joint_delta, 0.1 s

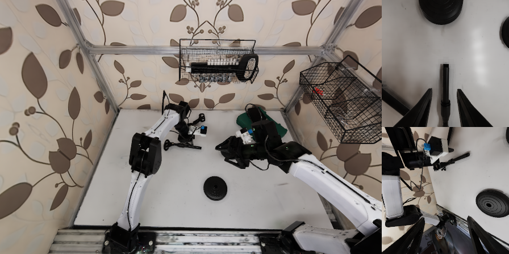R joints 26 76 62 -33 -33 61, 277 -62 227, 27 76 -60, -22 -56 -80, 76. L joints -21 142 130 -73 25 76, 449 62 64, -6 -41 -91, -99 15 0, 45. Camera -55 62 802, 63 1 -77, 1 -100 0

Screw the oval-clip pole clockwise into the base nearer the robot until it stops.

R500500500500500500501 L489515457550471491494
